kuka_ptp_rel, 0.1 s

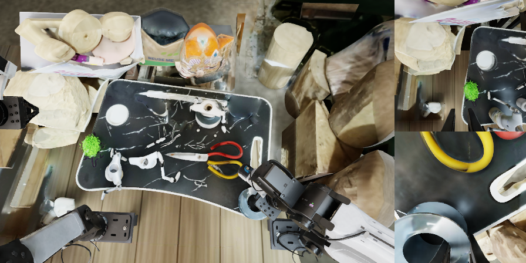R joints 50 58 28 -49 0 1, 111 -178 34, 13 15 -98, 76 -65 0, 23. L joints 29 76 82 -72 14 26, 271 416 238, 45 -1 -89, 0 -100 1, 17. Camera 68 -5 712, 32 4 -95, 4 -100 -3

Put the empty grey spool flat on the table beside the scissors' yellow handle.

R: PTP_REL {A1 -0.12, A2 0.02, A3 -0.01, A4 0.17, A5 0.03, A6 -0.18}
R: GRIP(11.0)
L: GRIP(16.6)
